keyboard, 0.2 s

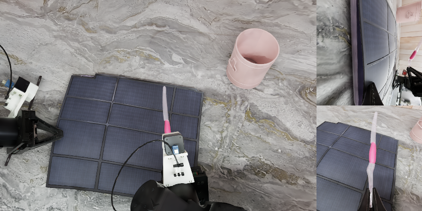R 77 758 248, -9 59 81, 98 -8 16, 5. L -160 813 327, 85 50 19, 51 -86 -5, 0. Camera 848, 6 90 44, 100 -7 0

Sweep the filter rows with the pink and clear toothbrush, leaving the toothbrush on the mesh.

R> f1 x5
